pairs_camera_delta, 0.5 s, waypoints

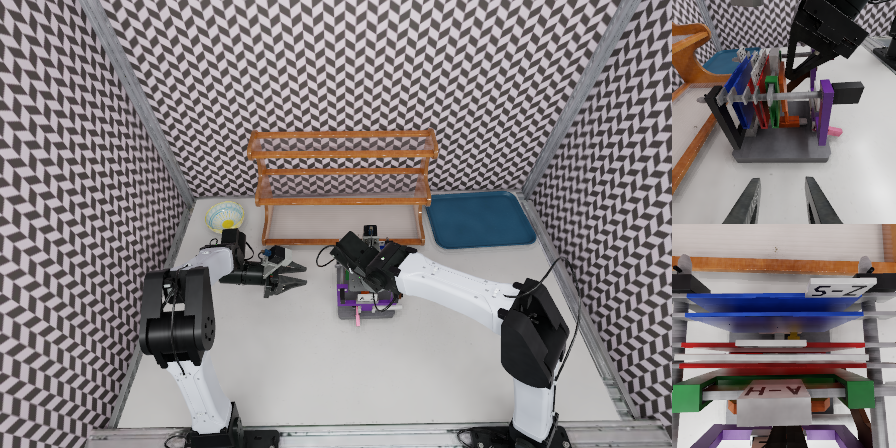R 83 127 864, 4 12 99, 100 -2 -3, 0. L -86 129 872, 96 9 25, 7 82 -57, 33. Camera 875, -2 -63 -77

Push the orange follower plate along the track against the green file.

R: position x=-8 y=-17 z=+11 rotation rx=-0.5 ry=-1.4 rz=+0.6 | L: position x=+0 y=+0 z=+0 rotation rx=+0.0 ry=+0.1 rz=+0.0 grip=-1
